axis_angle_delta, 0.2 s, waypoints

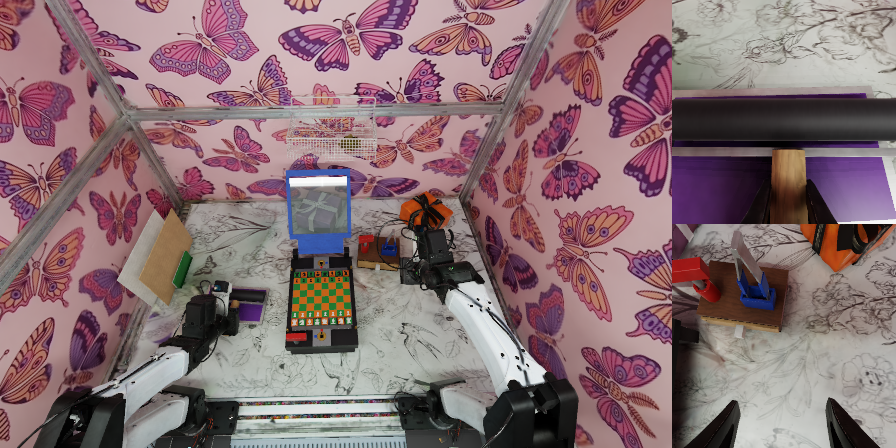R 316 -267 178, 57 0 -82, 0 -100 0, 60. L 268 262 31, 69 -11 -72, -12 -99 3, 22. Camera -93 -46 888, 63 -1 -78, -2 -100 -1

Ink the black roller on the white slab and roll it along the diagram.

right position: 0.0 0.0 0.0
left position: 0.6 0.9 0.4; rotation: 0.53 -0.64 0.55 3.8; gripper: 1.1
